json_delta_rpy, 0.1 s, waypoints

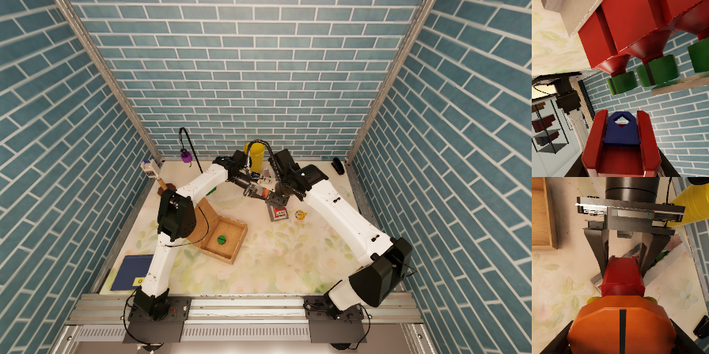R 336 -100 242, 46 24 -86, 86 -38 35, 78. L 379 -73 169, -34 -88 -35, 82 -45 34, 46. Camera -58 -60 801, 64 -1 -77, -1 -100 1

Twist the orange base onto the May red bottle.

{"right": {"position": {"x": 3.9, "y": 1.4, "z": -1.9}, "rotation": {"roll": 1.3, "pitch": -0.1, "yaw": -0.6}, "grip": 0.69}, "left": {"position": {"x": -0.4, "y": -0.6, "z": 0.1}, "rotation": {"roll": 0.1, "pitch": 0.1, "yaw": 0.1}, "grip": 0.37}}
